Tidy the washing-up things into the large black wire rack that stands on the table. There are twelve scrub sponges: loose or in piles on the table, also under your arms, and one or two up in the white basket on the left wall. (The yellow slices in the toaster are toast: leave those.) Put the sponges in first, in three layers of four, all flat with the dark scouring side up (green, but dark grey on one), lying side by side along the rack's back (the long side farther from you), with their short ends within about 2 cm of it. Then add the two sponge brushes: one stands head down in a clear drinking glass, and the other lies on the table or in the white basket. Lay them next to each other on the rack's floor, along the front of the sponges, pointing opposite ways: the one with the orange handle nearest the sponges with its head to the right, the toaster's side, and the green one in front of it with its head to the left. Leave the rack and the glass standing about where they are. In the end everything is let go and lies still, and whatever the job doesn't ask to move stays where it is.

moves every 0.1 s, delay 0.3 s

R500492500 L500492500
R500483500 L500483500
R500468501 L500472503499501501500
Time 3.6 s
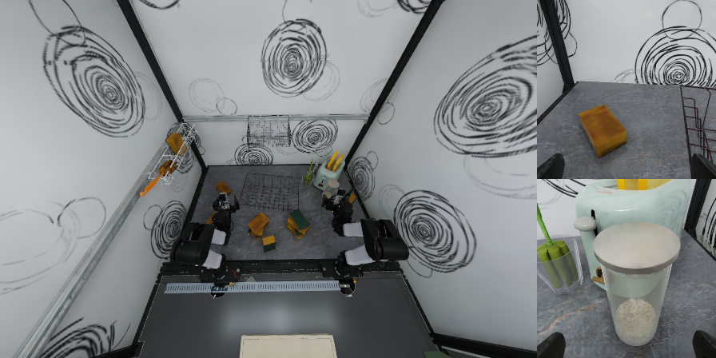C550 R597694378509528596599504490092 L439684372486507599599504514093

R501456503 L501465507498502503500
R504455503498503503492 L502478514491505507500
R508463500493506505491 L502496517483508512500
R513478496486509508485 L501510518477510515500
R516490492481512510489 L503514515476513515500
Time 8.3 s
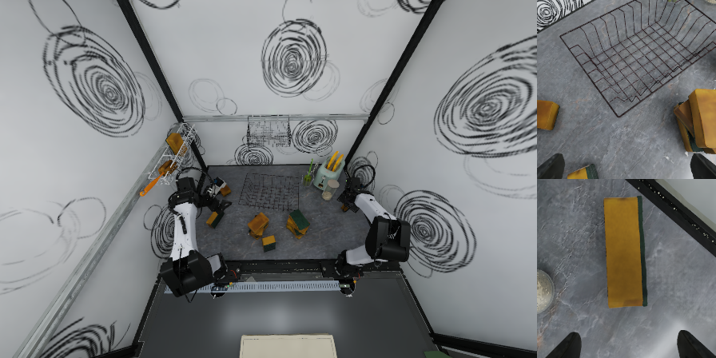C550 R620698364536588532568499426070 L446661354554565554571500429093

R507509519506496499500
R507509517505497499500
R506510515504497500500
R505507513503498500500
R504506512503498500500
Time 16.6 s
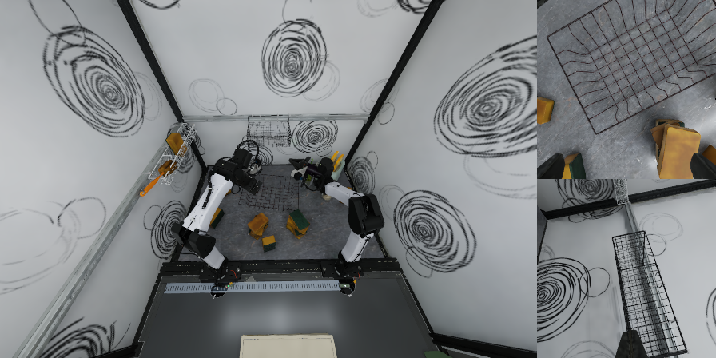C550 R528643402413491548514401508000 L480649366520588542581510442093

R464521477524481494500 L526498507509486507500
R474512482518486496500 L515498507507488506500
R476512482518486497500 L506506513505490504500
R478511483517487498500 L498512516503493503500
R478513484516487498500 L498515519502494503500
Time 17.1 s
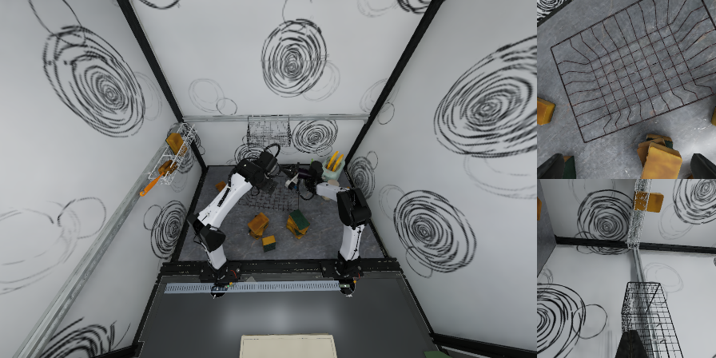C550 R514655396403492522504401485000 L497648366508586551585521451093

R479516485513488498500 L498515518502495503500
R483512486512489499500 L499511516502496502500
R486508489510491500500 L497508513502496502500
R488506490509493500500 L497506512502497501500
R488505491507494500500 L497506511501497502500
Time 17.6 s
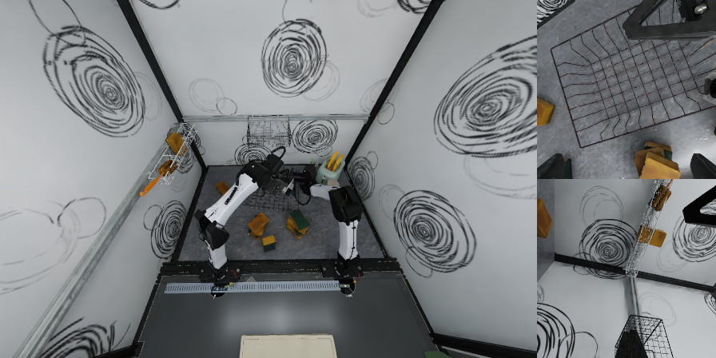C550 R508662392401493507505405470000 L498652368504586551586523454093

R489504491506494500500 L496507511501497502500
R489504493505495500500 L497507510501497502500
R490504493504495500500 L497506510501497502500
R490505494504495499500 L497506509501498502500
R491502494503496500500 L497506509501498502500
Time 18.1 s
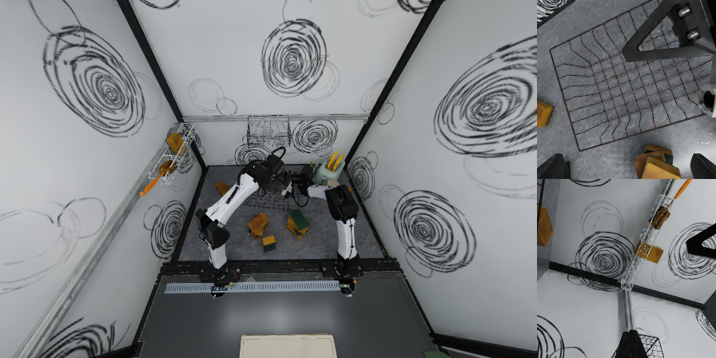C550 R506664389400493501506407463000 L498653370504586551586523455093

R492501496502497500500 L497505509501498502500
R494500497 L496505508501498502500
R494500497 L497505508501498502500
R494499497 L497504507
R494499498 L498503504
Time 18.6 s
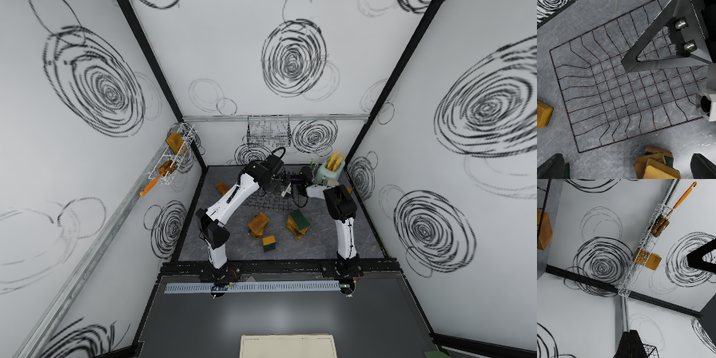C550 R504666388400493498507409460000 L498654370504585552586523455093

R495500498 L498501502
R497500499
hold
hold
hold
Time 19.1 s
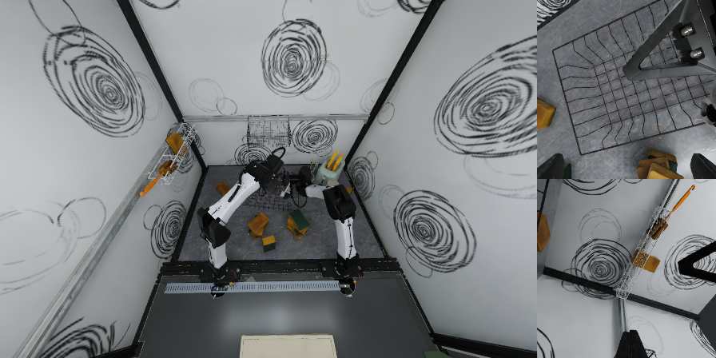C550 R503666388400493496508409459000 L497655372502585552587525456093

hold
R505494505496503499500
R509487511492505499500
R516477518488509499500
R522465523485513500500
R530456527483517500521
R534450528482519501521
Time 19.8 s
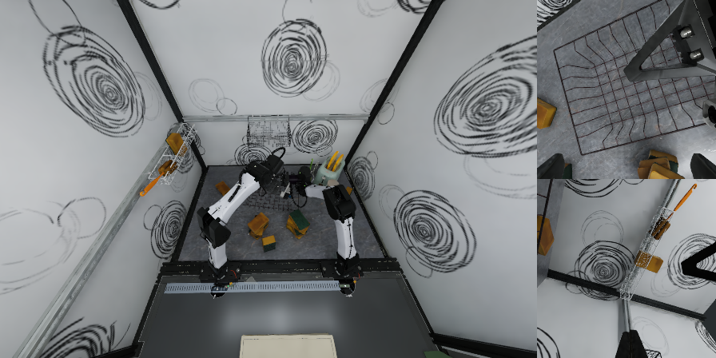C550 R503667388400494497506407463000 L497655372502585552587525457093

R526460521486515501515
R526466520484515501506
R529471521481516501505
R535470523478518501508
R540464524478520502505
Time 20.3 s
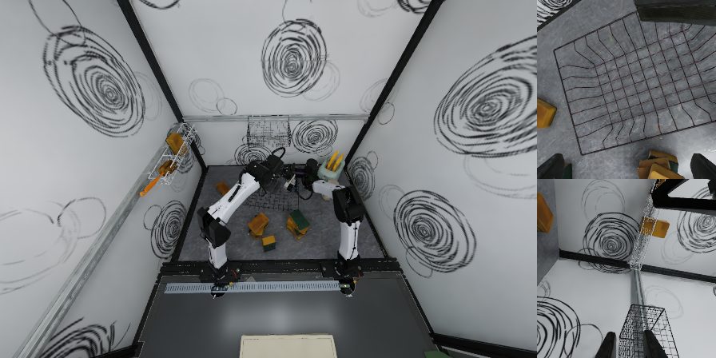C550 R512656397401496514501402480021 L497655372502585552587525457093

R541464522478520502508
R540468519478520503505
R541475517477520503513
R541479515477520504510
R543480514477520504511
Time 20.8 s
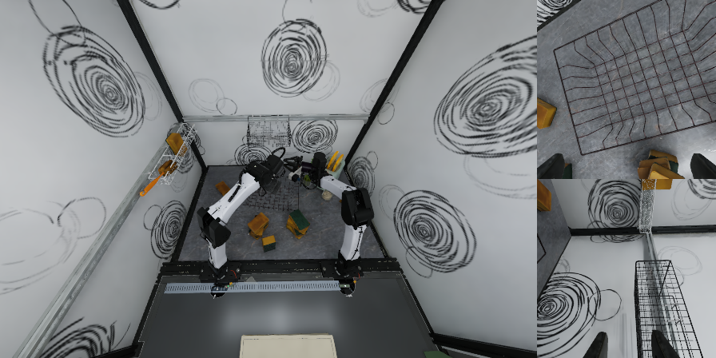C550 R525647406407503535500400507034 L497655372502585552587525457093

R543480512478520505506
R544480509478521505508
R544481507479521505505
R544483505479521506508
R544484504480521506506
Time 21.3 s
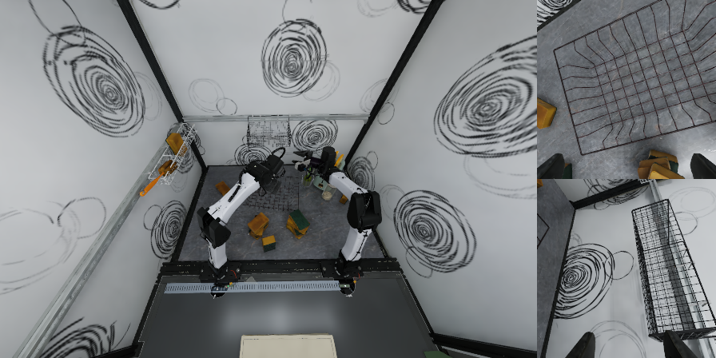C550 R537645412415512552507405532051 L497655372502585552587525457093

R544487501480521506508
R544488500480521507505
R544488497480521507508
R545489496481521507505
R544490494482522507500
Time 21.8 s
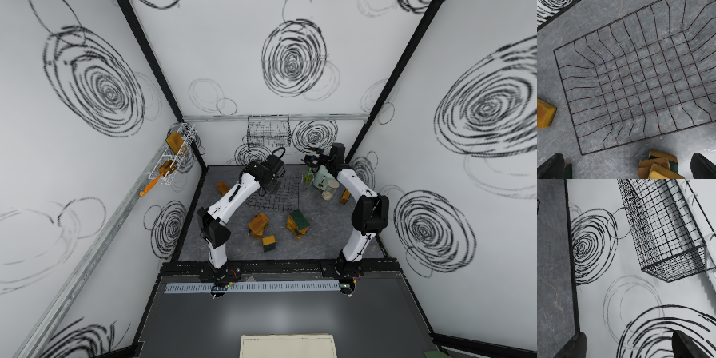C550 R552644416429524567521417552063 L497655372502585552587525457093

R544491492482522507500
R543492490482522508500
R543491488483522508500
R543493486483523508500
R542494485484523508500
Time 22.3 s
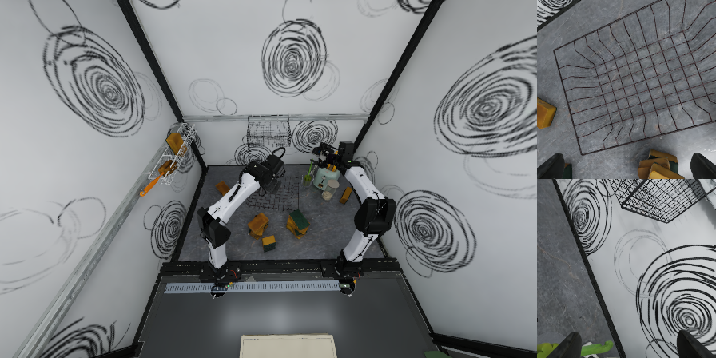C550 R569645417447539575543436564069 L497655372502585552587525457093

R542494484484523507500
R541494483485523507500
R541495481485523507500
R540498480485523508500
R539501478484524508500
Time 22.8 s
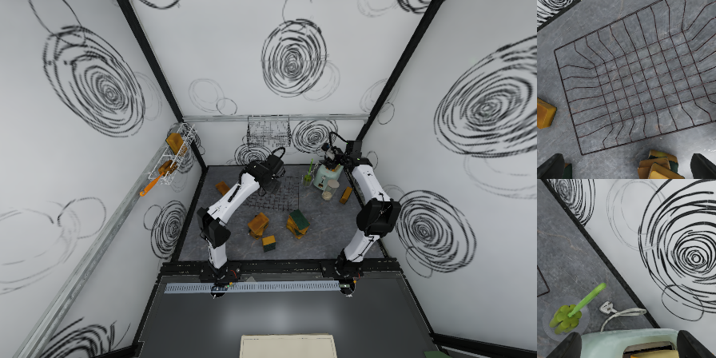C550 R582648415461552576562453563069 L497655372502585553587525457093

R538501478484524508500
R537503477485524507500
R537506477484524507500
R536511477484524507500
R536512477483525507500
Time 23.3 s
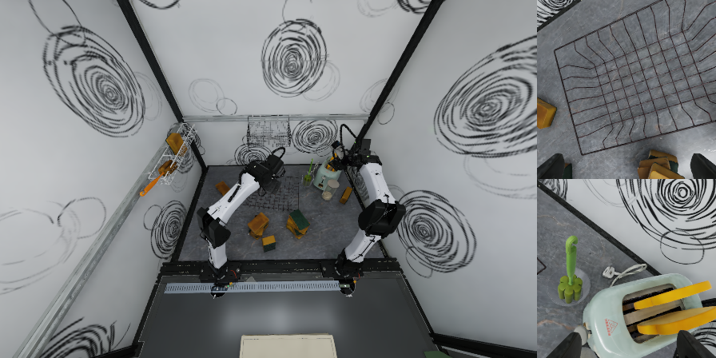C550 R595649410477564573580470552069 L497655372502585553587525457093

R534516477483525507500
R533518476483525507500
R532519474483525507500
R531517474483525507500
R530516474484526506500
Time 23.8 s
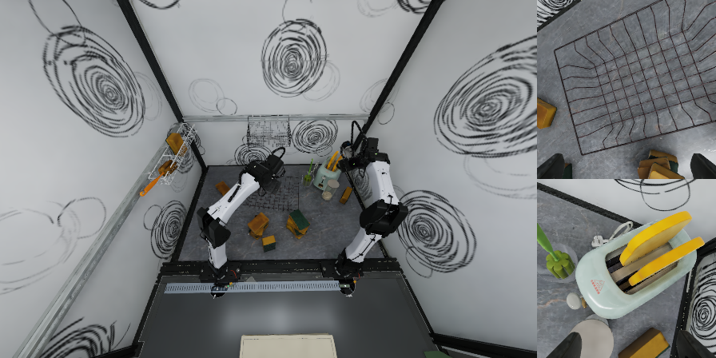C550 R607652403491576564594485531069 L497655372502585553587525457093

R529517474484526506500
R527518472483526506500
R526518473483525506500
R524520473483525506500
R522521472483525506500
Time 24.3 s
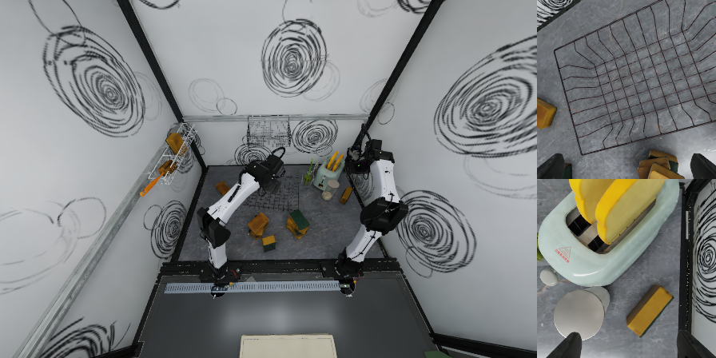C550 R617659395501587549600496505069 L497655372502585553587525457093

R520523473483526505500
R518523474483526505500
R515525477483526505500
R513527478483525505500
R508533482483525506500
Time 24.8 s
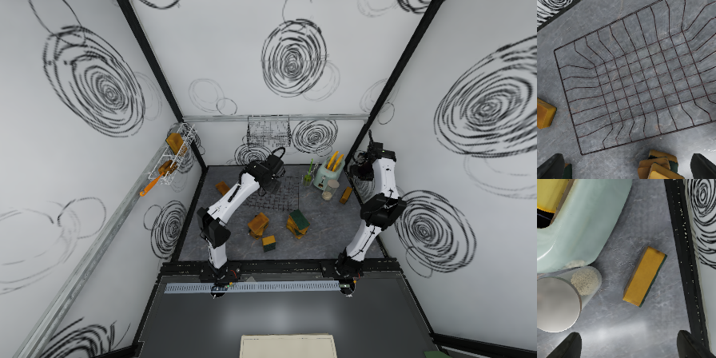C550 R625667389505595530597502477069 L497655372502585553587525457093

R504535484483523506500
R503526487487518505500
R503521491491513503500
R502516493494509501500
R502516495496507501500
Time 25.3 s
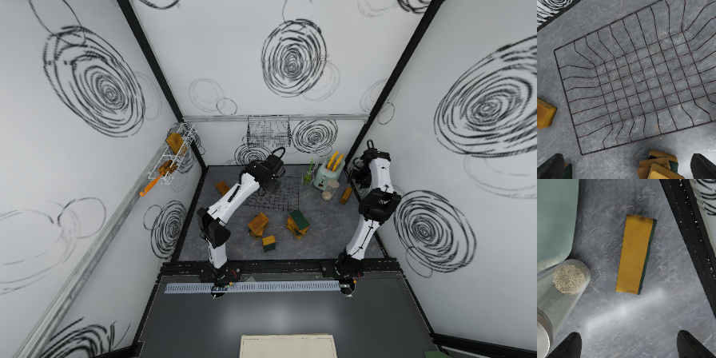C550 R627681385502600508587502450069 L497655372502585553587525457093

R502519496496505501500
R503520496495504501500
R502518497496503501500
R502515496497503500500
R502514495497503500500
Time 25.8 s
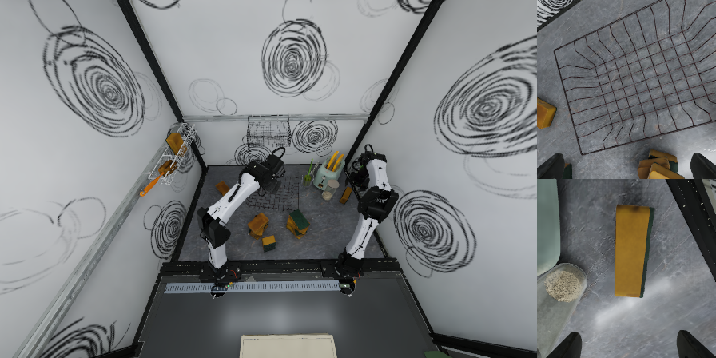C550 R627686385501600504583502445069 L497655372502585553587525457093

R502513495497503500500
R502511496497503500500
R502510495497502500500
R502508494497502500500
R502507493497502500500
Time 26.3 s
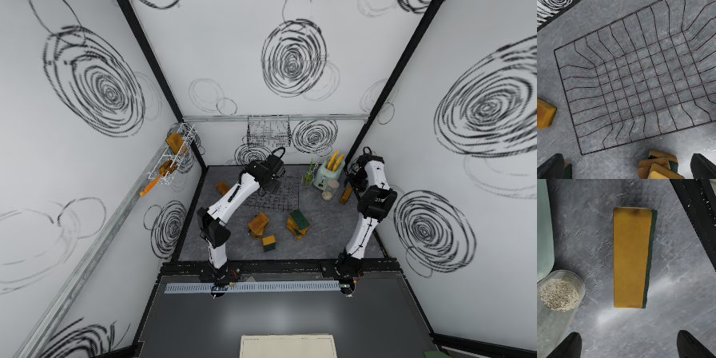C550 R627690386500600503582502443069 L497655372502585553587525457093

R502506493497502500500
R502506493497502501500
R502505493496502501500
R501504494497501500500
R500503494
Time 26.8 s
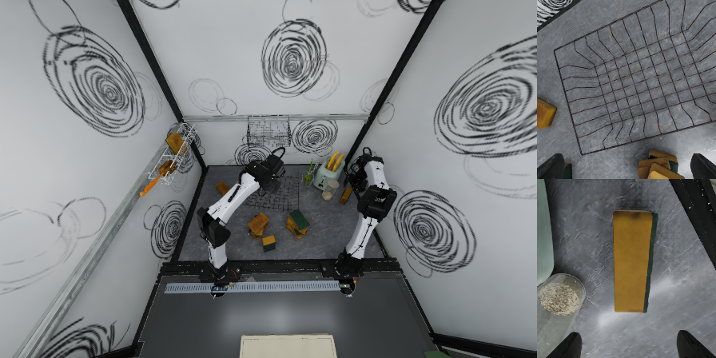C550 R628691386500600503582502442069 L497655372502585553587525457093

R500501495
R501499497
R501497498
R500497499
R500497499
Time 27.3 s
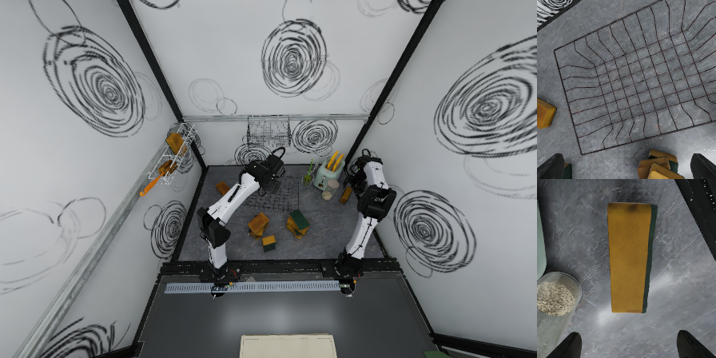C550 R627693385500600500581501442069 L497655372502585553587525457093

R500497500
R500498500
R500498500
R500498501
R500498501
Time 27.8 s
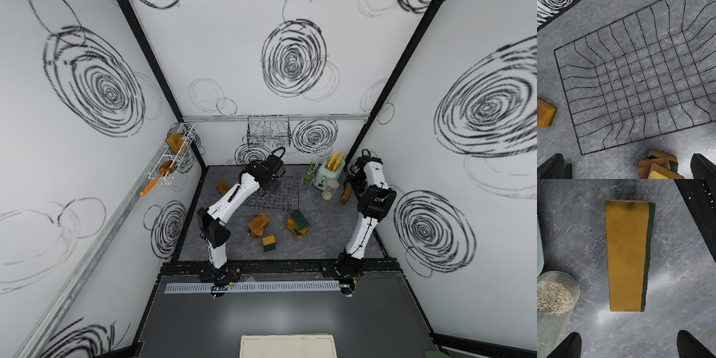C550 R627693385500600500581500442069 L497655372502585552587525457093

R500498501
R500498501
R500498500
R500498500
R500498501
R500498501
R500498500
R500507501501501500500
R500515501501503500500
R500527502501503500500
R501531504502503500500
R502524507503502499500
R503519509504501499500
R503517510504501499500
R502518507503501499500
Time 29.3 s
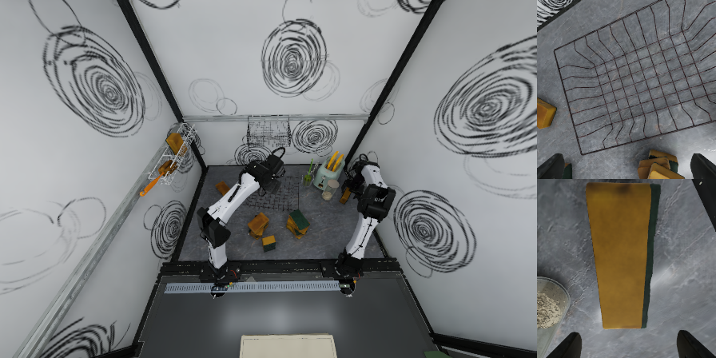C550 R627703382499600496580499440069 L497655372502585552587525457093

R501517505
R501516505
R501514504
R501514504
R501514503
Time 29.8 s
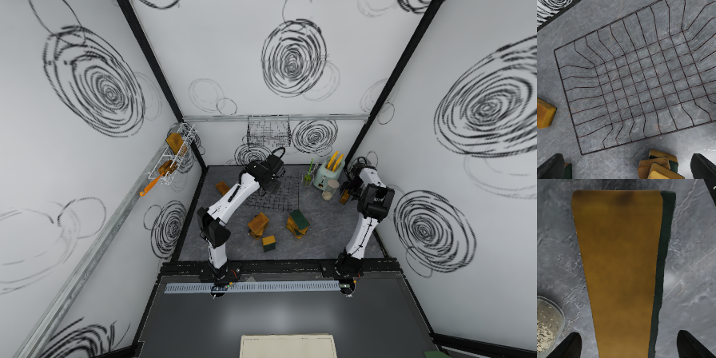C550 R627708384500600499579500439069 L497655372502585552587525457093

R501511503
R501510502
R500510501
R500510501499500501460
R500510501499500501460
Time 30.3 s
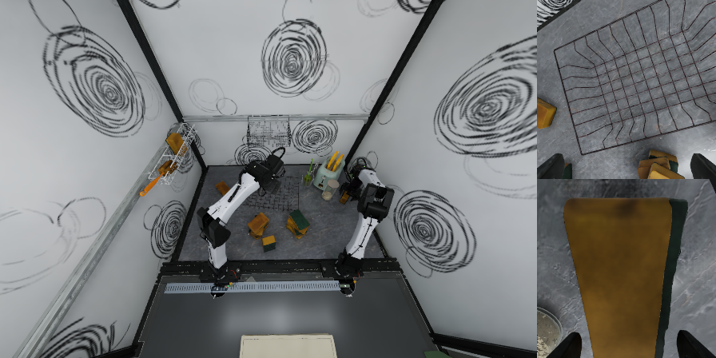C550 R627710384500600501579500439069 L497655372502585552587525457093

R500510501499500501460
R500511501499500501469
R500511501499500501475
R500511500499500501475
R499511500499500501475
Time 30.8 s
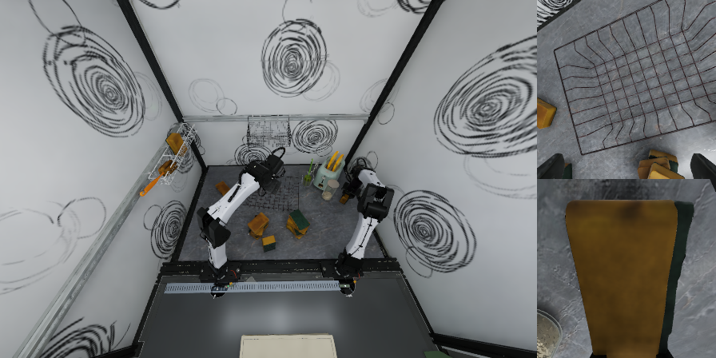C550 R627710385500600501579500439025 L497655372502585552587525457093

R499510500
R499509500
R499508500
R499508499
R499507499
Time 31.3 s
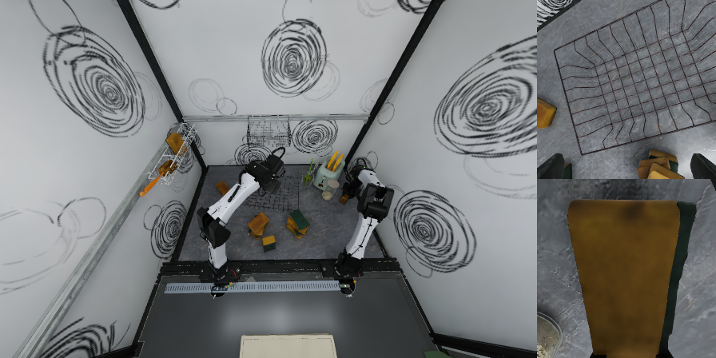C550 R628711385501600502579501439025 L497655372502585552587525457093

R499506499
R499505498
R499505498
R499504498
R499504498
R499496498
R500487498
R500472499
R500458498
R500461498
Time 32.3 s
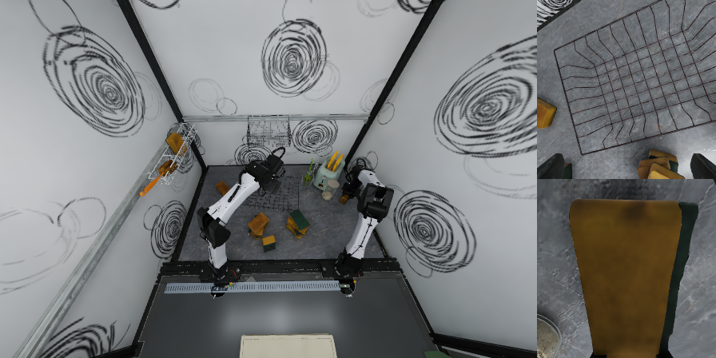C550 R628711385500600501579500439025 L497655372502585552587525457093

R500456498502497498490
R500452496503495496490
R501441499506493494490
R501446501507493494490
R501440500510491491490
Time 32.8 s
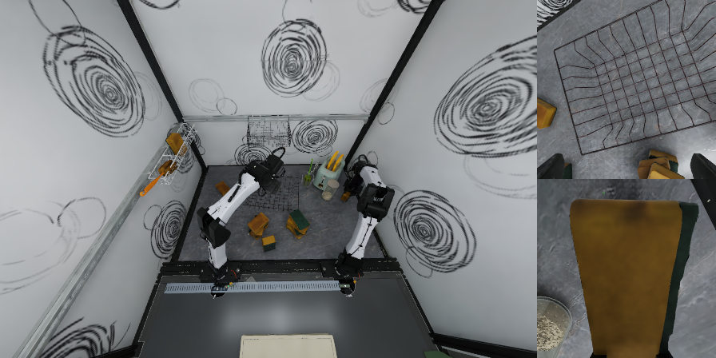C550 R628703385500600500580500439025 L497655372502585552587525457093

R499435500512489490490
R499432502513487489490
R496427505516485488490
R494427506518483487490
R493436504516485489490
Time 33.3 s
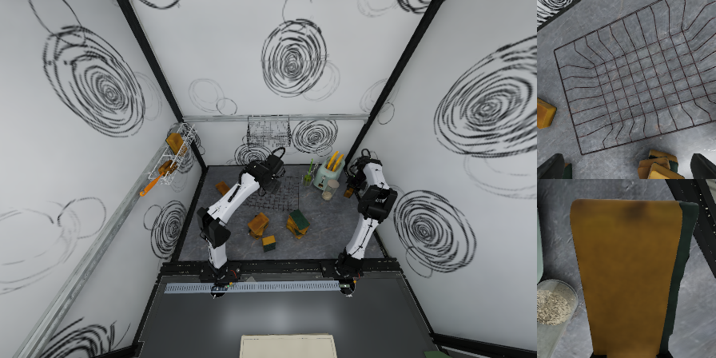C550 R628691386505600507584499446025 L497655372502585552587525457093

R491436506518484489490
R489436509519482489490
R492446509517485490490
R488445511519484490490
R485443513521482490490
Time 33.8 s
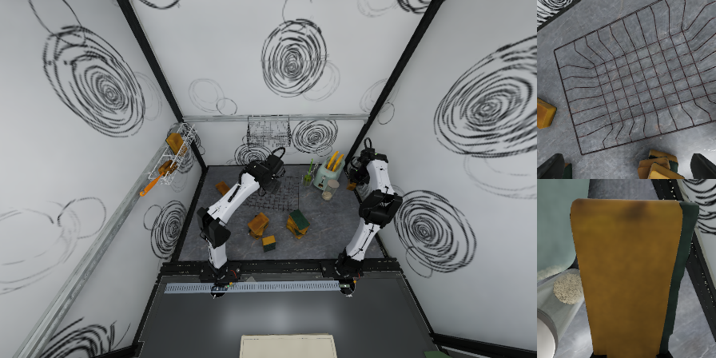C550 R626676388511597521591498459025 L497655372502585552587525457093

R480441515523479490490
R476439516524477489490
R474441518525476490490
R473443519525476490490
R471445520525476490490
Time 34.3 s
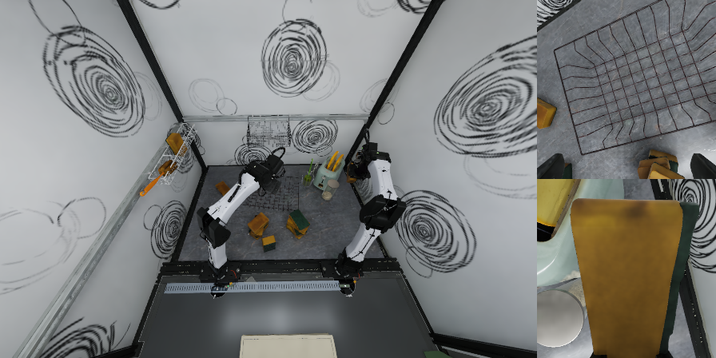C550 R622664392514591538597495477025 L497655372502585552587525457093

R470445520526476490490
R467446520526475490490
R466445519527475490490
R465445519527475490490
R464445518527475490490
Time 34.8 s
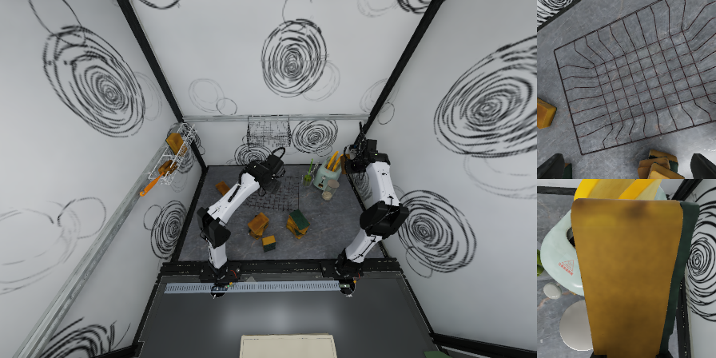C550 R613655398508581558599489502025 L497655372502585552587525457093

R463446517528475490490
R461446515528475490490
R460447513529475489490
R459446513529475489490
R458447511530475489490
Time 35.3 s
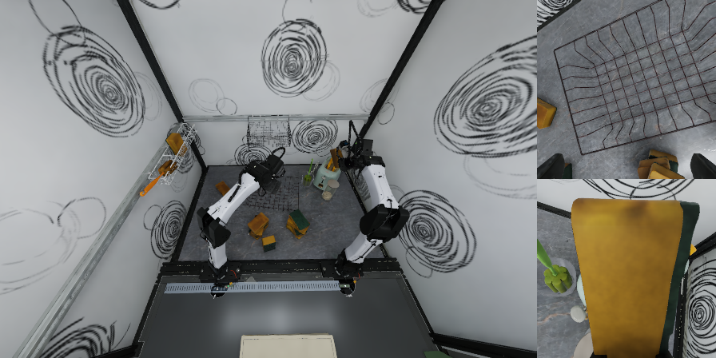C550 R601649405495569572594478527025 L497655372502585552587525457093

R458447509530475489490
R457448507530475489490
R456447505530476489490
R455448503531476490490
R454451501531476490490
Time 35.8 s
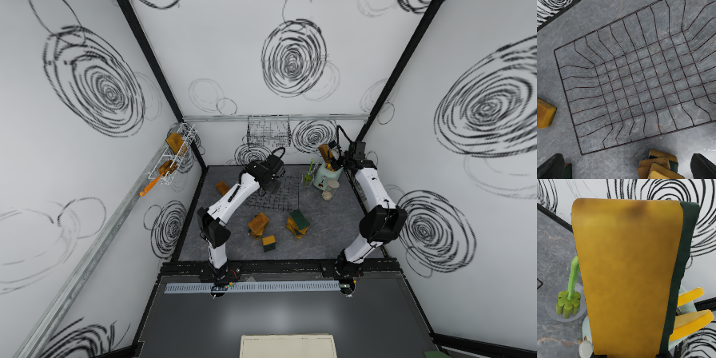C550 R588647410480555581580462546025 L497655372502585552587525457093

R454453498531476490490
R455453497531477490490
R454455495532477490490
R454459494531477490490
R454464493531477490490
